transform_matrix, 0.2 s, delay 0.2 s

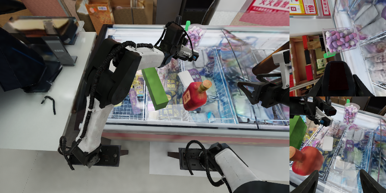R 243 -324 218, 78 29 -56, 38 -92 5, 70. L 537 -157 115, 75 -55 -37, -29 23 -93, 44. Camera 23 10 545, 42 3 -90, 4 -100 -2
right matrix: 0.499 0.382 0.778 0.243 0.249 -0.923 0.293 -0.324 0.830 0.048 -0.555 0.218; gripper: 0.070
left matrix: -0.597 -0.287 0.749 0.537 -0.802 0.233 -0.550 -0.157 -0.017 -0.929 -0.369 0.115; gripper: 0.044

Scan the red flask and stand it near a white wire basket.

right matrix: 0.460 0.479 0.748 0.213 0.290 -0.877 0.383 -0.267 0.839 0.041 -0.542 0.214; gripper: 0.069
left gripper: 0.020
